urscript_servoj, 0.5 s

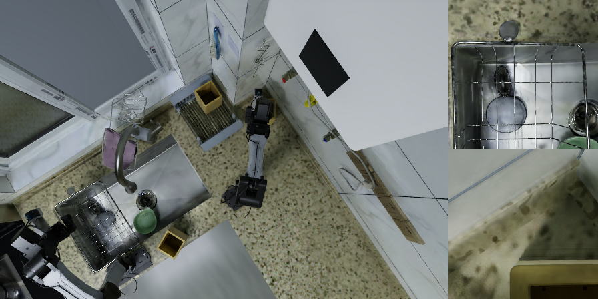R joints -43 81 54 -29 -5 -8, 273 -544 122, 46 -32 -83, -56 -83 1, 40. L joints 12 77 97 -83 7 11, 280 349 300, 47 -2 -88, -2 -100 2, 95. Camera 64 -240 1510, 9 -6 -99, -54 -84 0
servoj([-0.7472, 1.4076, 0.9429, -0.5134, -0.0809, -0.1347]) # right
rq_move(148) # right
servoj([0.2173, 1.3451, 1.6913, -1.4450, 0.1246, 0.1938]) # left
rq_move(0) # left

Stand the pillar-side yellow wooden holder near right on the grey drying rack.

servoj([-0.7469, 1.4090, 0.9428, -0.5125, -0.0804, -0.1329]) # right
rq_move(255) # right
